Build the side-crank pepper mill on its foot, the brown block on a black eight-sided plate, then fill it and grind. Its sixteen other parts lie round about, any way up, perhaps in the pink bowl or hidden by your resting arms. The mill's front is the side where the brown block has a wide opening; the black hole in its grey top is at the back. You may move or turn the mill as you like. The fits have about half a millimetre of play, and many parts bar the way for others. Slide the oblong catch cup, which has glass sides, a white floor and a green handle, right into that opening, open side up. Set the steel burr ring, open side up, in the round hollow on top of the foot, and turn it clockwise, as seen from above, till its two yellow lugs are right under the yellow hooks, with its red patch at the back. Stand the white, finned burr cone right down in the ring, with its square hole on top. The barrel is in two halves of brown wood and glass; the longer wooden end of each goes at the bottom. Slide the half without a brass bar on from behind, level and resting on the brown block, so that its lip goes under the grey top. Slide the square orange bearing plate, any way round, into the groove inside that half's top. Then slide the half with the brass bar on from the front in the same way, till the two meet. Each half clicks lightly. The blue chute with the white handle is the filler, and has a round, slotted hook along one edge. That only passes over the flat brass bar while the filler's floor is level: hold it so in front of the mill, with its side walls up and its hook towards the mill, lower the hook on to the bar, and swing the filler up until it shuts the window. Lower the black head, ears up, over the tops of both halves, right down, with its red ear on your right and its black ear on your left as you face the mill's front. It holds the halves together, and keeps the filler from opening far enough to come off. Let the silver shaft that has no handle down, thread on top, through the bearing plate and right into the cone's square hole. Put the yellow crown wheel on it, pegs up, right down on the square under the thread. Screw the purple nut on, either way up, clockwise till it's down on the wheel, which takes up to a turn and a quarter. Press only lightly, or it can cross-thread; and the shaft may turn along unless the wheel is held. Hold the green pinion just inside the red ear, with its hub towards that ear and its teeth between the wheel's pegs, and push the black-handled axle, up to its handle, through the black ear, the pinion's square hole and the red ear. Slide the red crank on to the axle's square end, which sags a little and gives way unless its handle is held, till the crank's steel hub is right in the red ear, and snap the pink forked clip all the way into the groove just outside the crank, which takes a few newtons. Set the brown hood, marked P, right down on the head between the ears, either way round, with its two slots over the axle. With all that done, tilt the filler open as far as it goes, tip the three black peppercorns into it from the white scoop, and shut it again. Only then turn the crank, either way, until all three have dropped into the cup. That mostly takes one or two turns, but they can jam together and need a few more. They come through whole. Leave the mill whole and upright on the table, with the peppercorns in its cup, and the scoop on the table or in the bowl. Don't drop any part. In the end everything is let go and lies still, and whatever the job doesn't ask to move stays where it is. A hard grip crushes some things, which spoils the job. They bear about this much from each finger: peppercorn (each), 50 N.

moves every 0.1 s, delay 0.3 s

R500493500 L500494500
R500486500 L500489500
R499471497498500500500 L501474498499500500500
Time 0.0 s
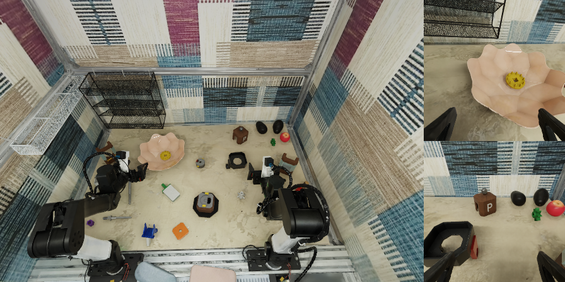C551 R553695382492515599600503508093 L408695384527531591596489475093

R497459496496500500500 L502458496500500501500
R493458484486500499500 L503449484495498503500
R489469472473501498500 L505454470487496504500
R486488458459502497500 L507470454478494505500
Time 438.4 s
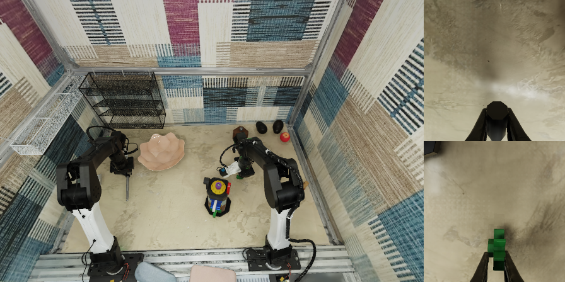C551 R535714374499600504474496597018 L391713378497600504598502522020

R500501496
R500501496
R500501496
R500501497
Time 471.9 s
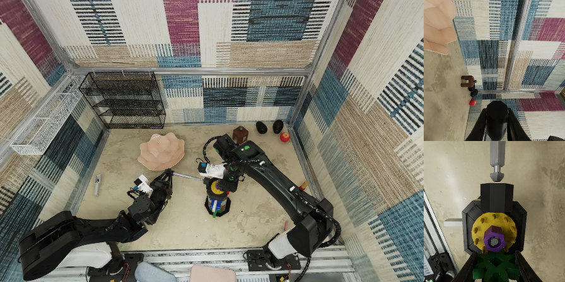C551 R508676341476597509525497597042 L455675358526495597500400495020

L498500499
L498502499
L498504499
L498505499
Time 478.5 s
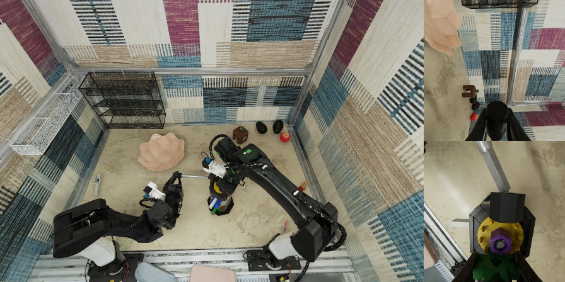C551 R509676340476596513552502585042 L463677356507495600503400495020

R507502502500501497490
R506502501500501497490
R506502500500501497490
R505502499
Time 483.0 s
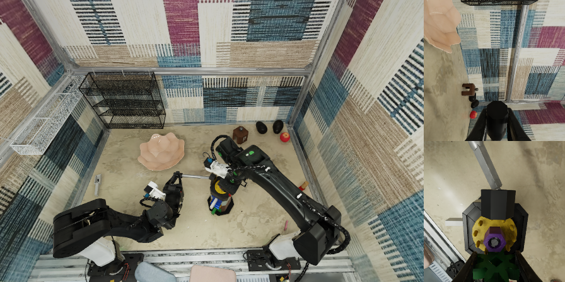C551 R511675340478596516553498585042 L463677356509495599503400494020

L506499504500505500490
L512497506501509500490
L517496507501514500490
L521495508502517500490
L524494507502519499490
R498500501 L528493505502521499490
R497500502 L532492504502523499490
R497499503 L534491502503525498490
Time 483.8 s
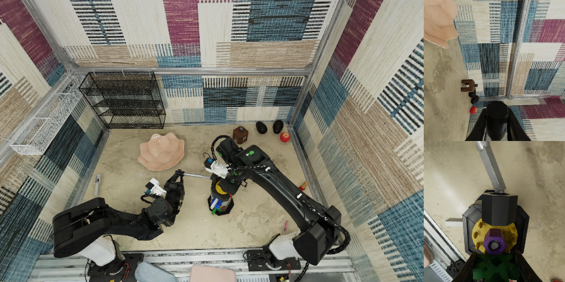C551 R511676340479597516553498585042 L466676359516494599503400494020

R496499504 L537491500503526498490
R496499504 L539491498503528497490
R495499504502501502490 L542490496503529497490
R494498505502501503490 L542490493503529496490
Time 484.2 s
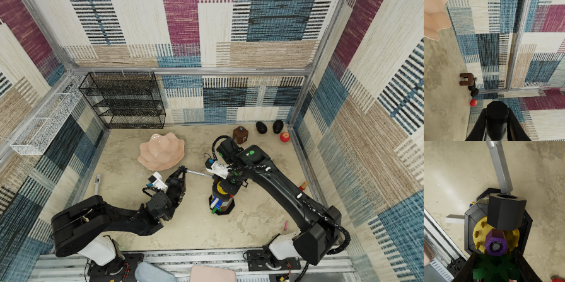C551 R512676339480597515554498584042 L469676362526494596503400493020

R494498505502501503490 L543489489503530496490
R494498505502500503490 L539489485503527495490
R494498505502500503490 L536489482503525495490
R494498504502500503490 L533489479503523495490
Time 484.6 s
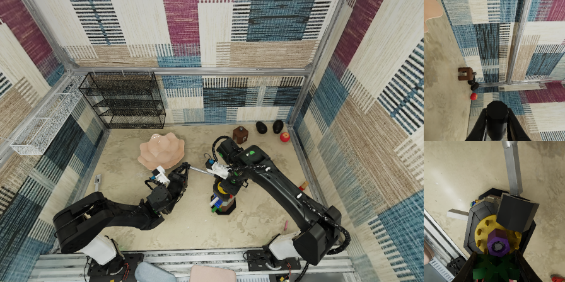C551 R513676339481597515554498584042 L472676367535495594504400493020

R494497505502500503490 L532488479503522494490
R494497505502500503490 L531488479503521494490
R494497505502500503490 L531488480503521494490
R494497505502500503490 L531488480503521494490
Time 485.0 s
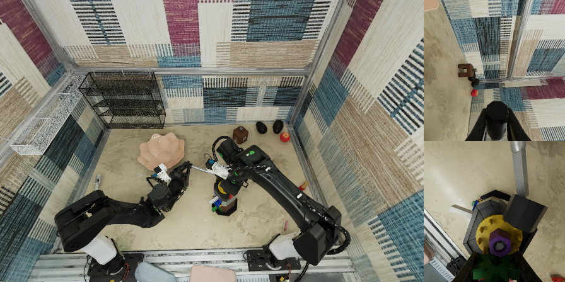C551 R513676339481597515554498584042 L474676368539495592504400493020

R494497505502500503490 L531488480503521494490
R494497505502500503490 L531487480503521494490
R494497505502500503490 L531488480503521494490
R494497505502500503490 L531488480503521494490
R494497505502500503490 L531487480503521494490
R494497505502500503490 L531487480503521494490
R494497505502500503490 L500500500500500500490
R494497505502500503490
R494497505502500503490
R494498504502500503490 L502499499
R494498504502500502490 L503499499500502499490
R495498504 L505499499501503499490
R495498504502499502490 L507498499501505499490
R495498504502499502490 L509498499501507499490
R495498504502499502490 L510497499501508499490
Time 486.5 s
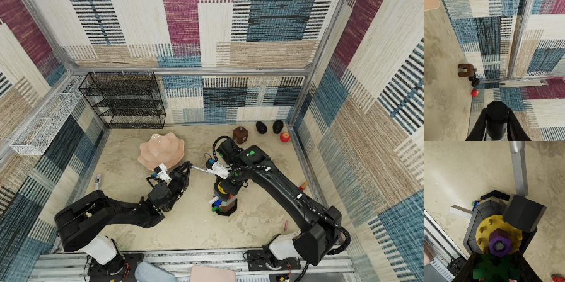C551 R513676339481597515555498584042 L473676368539496592504400493020

R495498504502499502490 L512497499501510499490
R495498504502499502490 L514497499501511499490
R495498504502499502490 L515496498501511499490
R495498504502499502490 L517496497501512499490
R495498504502499502490 L517496496501513498490
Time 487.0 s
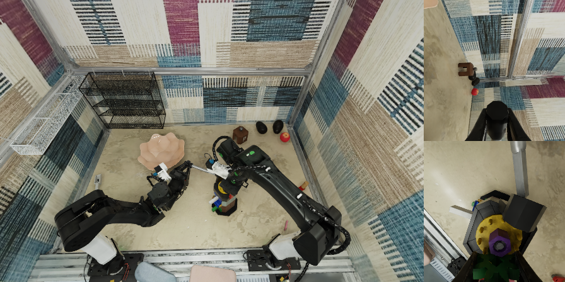C551 R513676339481597515555498584042 L474676369541496591504400493020

R495498504502499502490 L519495495502514498490
R495498504502499502490 L520495494502514498490
R495498504502499502490 L521495493502515498490
R495498504502499502490 L522494492502515498490
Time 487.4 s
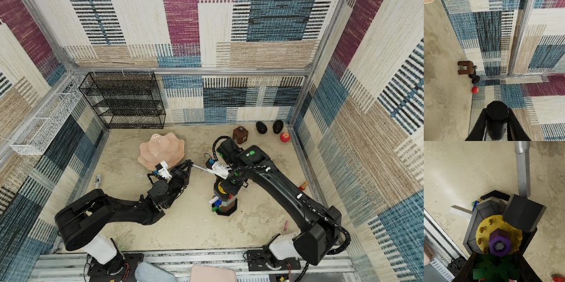C551 R513676339481597515555498584042 L475676370544496590505400493020

R495498504502499502490 L523494491502516497490
R495498504502499502490 L524494490502517497490
R495498504502499502490 L525493489502518497490
R495498504502499502490 L526493488502519497490
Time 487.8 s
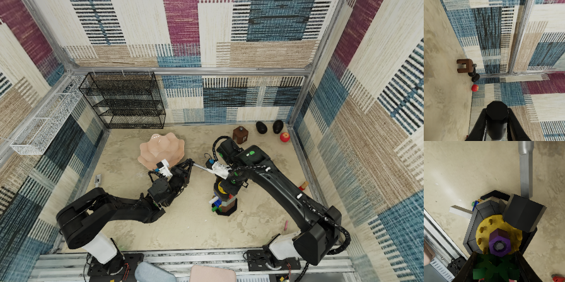C551 R513676339481597515555498584042 L476676371546496589505400493020

R495498504502499502490 L527492487502519497490
R495498504502499502490 L528492486502520497490
R495498504502499502490 L529492485502520497490
R495498504502499502490 L530492484502521497490
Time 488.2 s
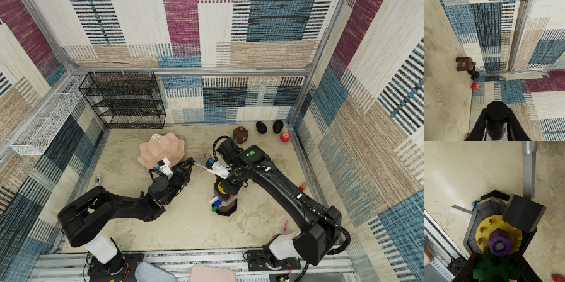C551 R513676339481597515555498584042 L477676372549496587504400493020

R495498504502499502490 L531491483502521497490
R495498504502499502490 L532491482502522497490
R495498504502499502490 L533491480503523496490
R495498504502499502490 L533491479503524496490
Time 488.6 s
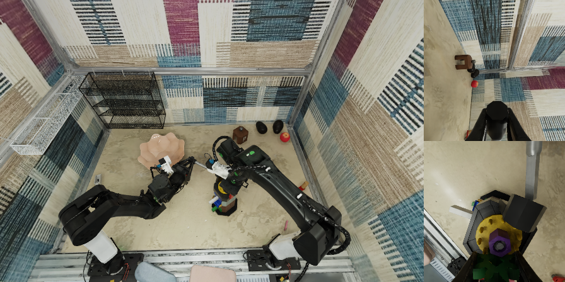C551 R513676339481597515555498584042 L478676374552496585504400493020

R495498505 L531492479502523496490
R496498504 L526492481502520496490
R496498504 L527491481503521496490
R496498504 L528491480503522496490
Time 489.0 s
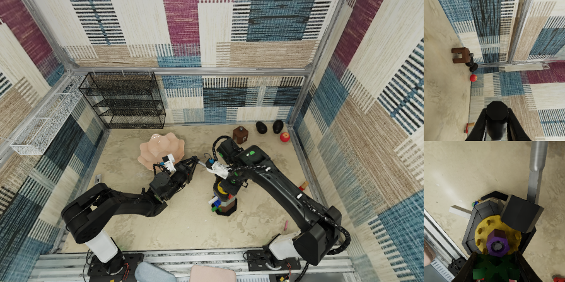C551 R513676339481597515555498583042 L481676374558496581503400492020

R496498504 L529490479503522496490
R496498504 L529490478503522496490
R495498504502498502490 L530490477503522496490
R495498504502498502490 L530489477503523496490
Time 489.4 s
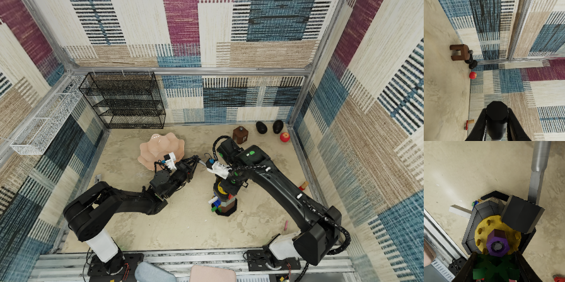C551 R513676339481597515556499583042 L483676375561496579503400492020

R495498504502498502490 L531489476503524496490
R495498504502498502490 L531489475503524496490
L515491487502515497490
R504500502502499497490 L510491491502513497490
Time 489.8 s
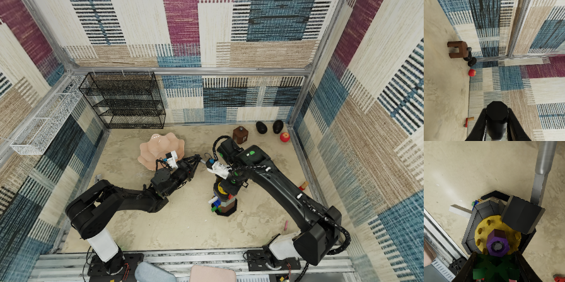C551 R511676340478596515555500583042 L489675372572494569501400491020

R505501502502500496490 L509490492502512496490
R505501502502500496490 L509489492503512496490
R505501502502500496490 L508489492503511496490
R505501502502500496490 L506488492503510496490
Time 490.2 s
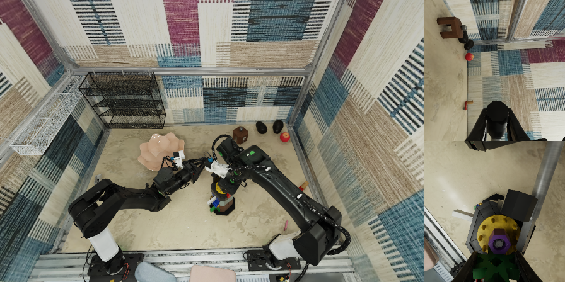C551 R510676340476596515555501584042 L492676371576495565501400492020

R506501503501501496490 L503488493503508495490
R507501503501501496490 L502488493503507495490
R507501503501501496490 L500488494503505495490
R507501503501501496490 L500488494503505495490
